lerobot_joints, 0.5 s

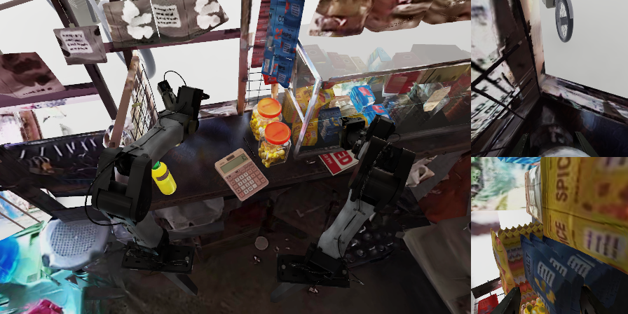R joints -24 115 62 17 -35 66, 493 -346 85, 84 26 -48, -45 -16 -88, 55. L joints -12 92 63 -20 -39 -35, 423 248 176, 64 50 -58, 62 -79 -1, 41. Camera -168 -7 919, 51 3 -86, 8 -100 1
{"right_j1.pos": -24.2, "right_j2.pos": 115.0, "right_j3.pos": 61.9, "right_j4.pos": 16.7, "right_j5.pos": -35.2, "right_j6.pos": 65.8, "right_grip.pos": 59, "left_j1.pos": -11.9, "left_j2.pos": 92.2, "left_j3.pos": 63.5, "left_j4.pos": -19.6, "left_j5.pos": -38.6, "left_j6.pos": -34.6, "left_grip.pos": 44}

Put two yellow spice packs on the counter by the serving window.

{"right_j1.pos": -24.2, "right_j2.pos": 115.0, "right_j3.pos": 61.9, "right_j4.pos": 16.6, "right_j5.pos": -35.2, "right_j6.pos": 65.8, "right_grip.pos": 60, "left_j1.pos": -11.6, "left_j2.pos": 94.2, "left_j3.pos": 61.9, "left_j4.pos": -17.2, "left_j5.pos": -36.7, "left_j6.pos": -33.8, "left_grip.pos": 0}
